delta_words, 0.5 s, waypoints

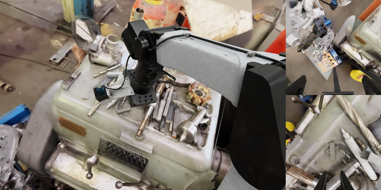R 55 484 325, -10 99 9, -34 -12 93, 24. L -328 254 110, -11 89 45, 96 -2 29, 94. Camera 558, 14 80 58, 98 -18 0

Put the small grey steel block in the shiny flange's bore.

R right 2 down 12 near 9 tipnear 1 tipright 1 open 1 L right 0 open 1
